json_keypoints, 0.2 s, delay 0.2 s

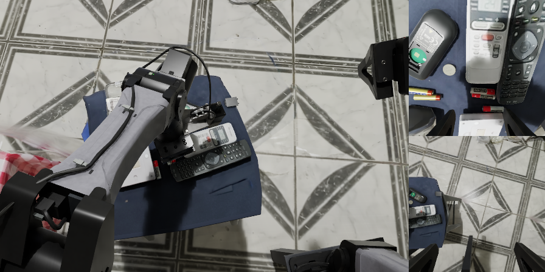R 283 -275 321, 48 -2 -87, 1 -100 3, 92. L 309 62 54, 1 -1 -100, -97 -23 0, 60. Camera 97 31 716, 31 -5 -95, -17 -98 0
{"right": {"points": [225.1, -273.0, 425.7, 282.5, -219.3, 319.1, 284.1, -331.3, 322.5]}, "left": {"points": [308.1, 64.0, 174.3, 270.3, 53.4, 54.2, 347.7, 71.5, 54.5]}}

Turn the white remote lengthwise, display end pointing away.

{"left": {"points": [313.9, 53.0, 165.4, 274.2, 47.8, 45.5, 352.7, 59.7, 45.3]}}
